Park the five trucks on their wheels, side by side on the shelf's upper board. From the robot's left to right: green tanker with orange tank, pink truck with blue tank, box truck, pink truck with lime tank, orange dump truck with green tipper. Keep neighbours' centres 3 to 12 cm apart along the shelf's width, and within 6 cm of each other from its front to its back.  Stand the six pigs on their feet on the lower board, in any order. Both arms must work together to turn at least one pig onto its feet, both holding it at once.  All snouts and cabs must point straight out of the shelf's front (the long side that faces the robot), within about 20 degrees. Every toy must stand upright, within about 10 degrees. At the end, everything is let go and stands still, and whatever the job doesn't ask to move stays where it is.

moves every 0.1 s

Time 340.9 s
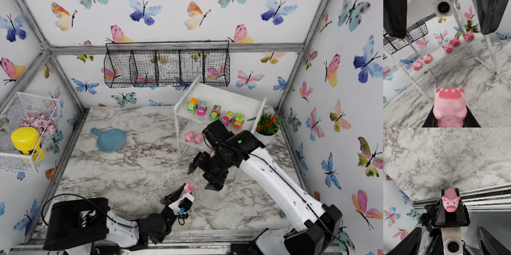C550 R510662326450587496577542451069 L502680329551501586575548454023

R487529498494501508500 L499505502499500503500
R484525500497502508500 L500504501
R483515503500502509500
R484510504502501507500
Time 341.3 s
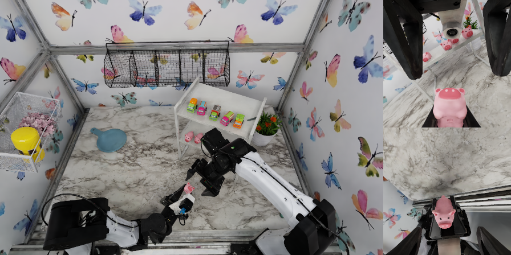C550 R508672325447584491574541447069 L502681329551503586574550454023

R486507503503501506500
R488506501503500504500
R490506500502500503500
R492504500502500503500
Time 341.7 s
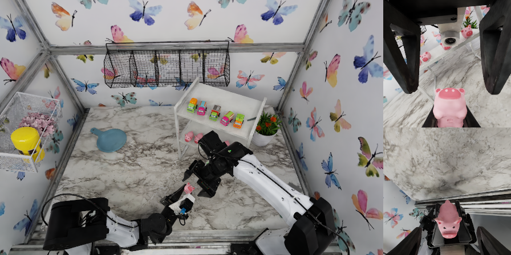C550 R505674326445583492573543447069 L502681329551503586573550454023

R493505500
R493507499
R493507499
R494506499
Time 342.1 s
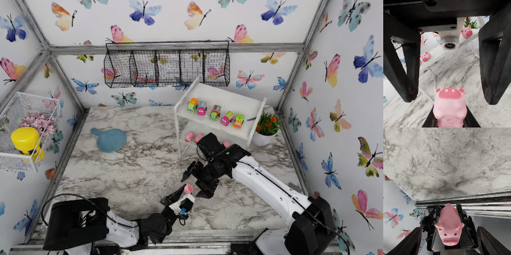C550 R504676326444582492572544447069 L502681329551503586573550454023

R495504500
R497503500
R497502499
R498503499
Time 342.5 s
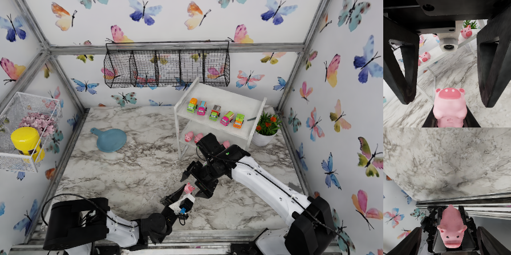C550 R503676326443582493572545447069 L502681329552503586573550454023

R498503498
R498503498
R498503498
R499503498
R499503499
R499502499
hold
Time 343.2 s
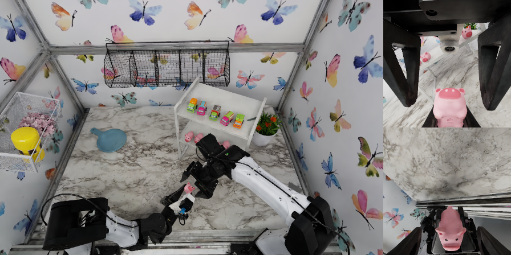C550 R503677326443582493572545447069 L502681329552503586574549454023

hold
hold
hold
hold
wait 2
